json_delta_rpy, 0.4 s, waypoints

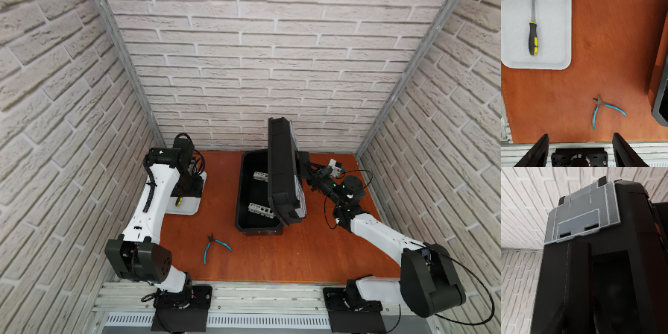R 395 -138 305, 80 60 7, 6 4 -100, 22. L 289 288 251, 17 0 -99, -1 -100 0, 59. Camera -104 79 884, 64 -1 -77, 1 -100 2

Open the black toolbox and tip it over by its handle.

{"right": {"position": {"x": -3.6, "y": -28.2, "z": -32.6}, "rotation": {"roll": 22.5, "pitch": -1.9, "yaw": 4.2}, "grip": 0.00}, "left": {"position": {"x": 0.1, "y": 0.0, "z": 0.1}}}
